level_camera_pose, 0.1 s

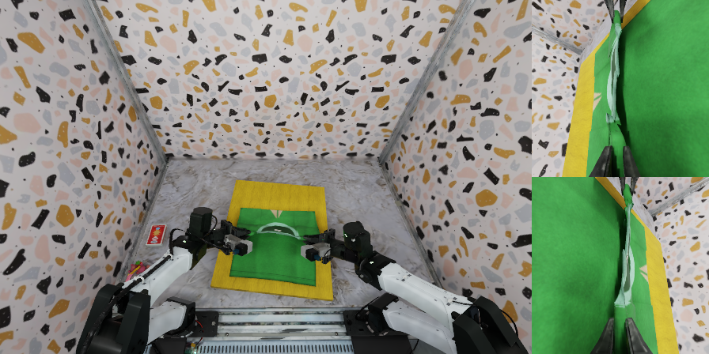R 149 750 360, -76 42 49, 2 -73 68, 11. L -60 743 377, 83 43 36, -9 73 -68, 11. Camera 878, 1 76 65, 100 -1 0
R537687340424542549502427568011 L485686344583543536491573432011

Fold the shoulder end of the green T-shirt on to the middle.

R537685341423539551504424564000 L485684345583542537492575434000
